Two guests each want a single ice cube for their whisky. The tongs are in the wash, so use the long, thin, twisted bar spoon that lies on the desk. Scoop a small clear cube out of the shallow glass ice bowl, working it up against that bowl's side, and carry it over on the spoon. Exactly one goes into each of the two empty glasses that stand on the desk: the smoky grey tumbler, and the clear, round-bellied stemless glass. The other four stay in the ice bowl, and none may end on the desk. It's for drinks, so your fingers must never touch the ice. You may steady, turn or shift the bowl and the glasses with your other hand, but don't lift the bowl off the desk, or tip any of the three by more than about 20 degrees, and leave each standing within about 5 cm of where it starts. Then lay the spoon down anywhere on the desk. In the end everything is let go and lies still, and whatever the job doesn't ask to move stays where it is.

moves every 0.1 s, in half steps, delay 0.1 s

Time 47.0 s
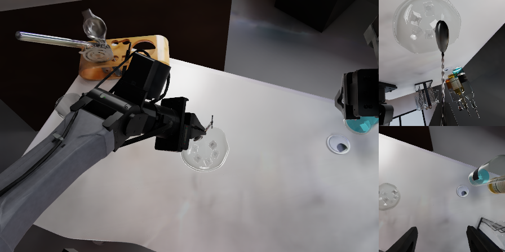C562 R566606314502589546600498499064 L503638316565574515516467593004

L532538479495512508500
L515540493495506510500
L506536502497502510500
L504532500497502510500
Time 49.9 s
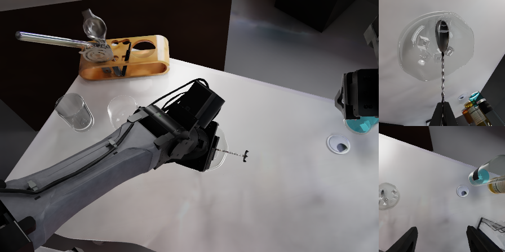C562 R566606314502589546600498499064 L508652313536589527532461587004

L487506513522496526500
L487510511522496528500
L487514511523496530500
L487516511523496530500
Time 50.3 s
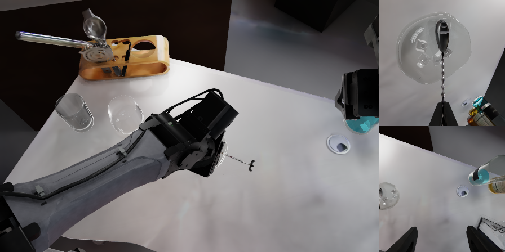C562 R566606314502589546600498499064 L509653313528590534537457582004

L485516513523496530500
L483516515523496530500
L483514515525496530500
L483514515525496532500
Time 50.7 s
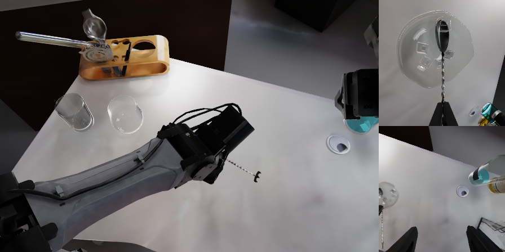C562 R566606314502589546600498499064 L510656312517589541544455578004

L483514513525498532500
L481514516525496532500
L481520508521498532500
L480526498517498533500
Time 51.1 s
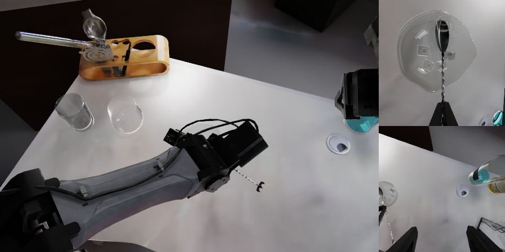C562 R566606314502589546600498499064 L510660311507587549551455573004

L490516495512500529500
L496502494510498523500
L505488490512502519500
L515474485514508519500
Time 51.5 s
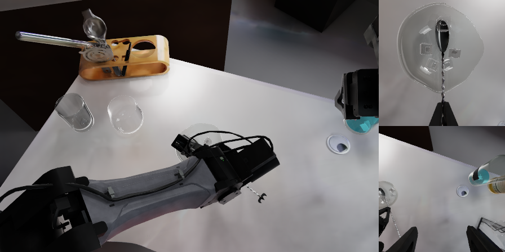C562 R566606314502589546600498499064 L512664308500585552559458569004

L506470479516512521500
L492474477516516527500
L478470480516516529500
L474462480516516529500
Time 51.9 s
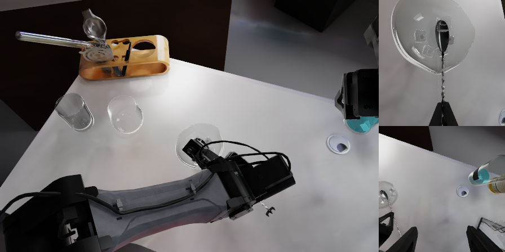C562 R566606314502589546600498499064 L516662303501582557566457561004

L475454486514514523500
L477446490514510519500
L478444498513506513500
L480442504511504509500
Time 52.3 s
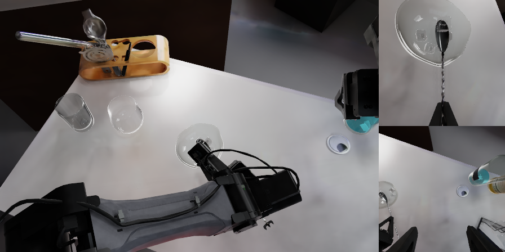C562 R566606314502589546600498499064 L516660300499581559574461554004

L485448507510502505500
L485452509510500503500
L487456509510500503500
L487458509508498503500
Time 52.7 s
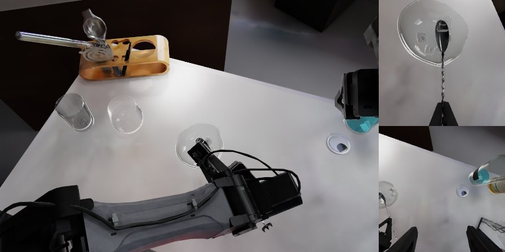C562 R566606314502589546600498499064 L516659299499580560576461553004

L485458509508498503500
L487458509508498503500
L489462507508498503500
L490476505506500504500
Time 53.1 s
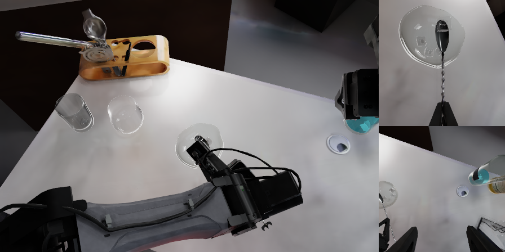C562 R566606314502589546600498499064 L515656300499579562576460552004

L490492503
L494502500
L498504498
L500504498
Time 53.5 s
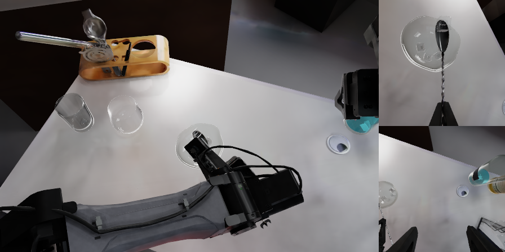C562 R566606314502589546600498499064 L514653300498577563576460551004

L500504500
L500504500
L500504500
L500504500
hold
L500504500
hold
hold
L500504500
L500504498
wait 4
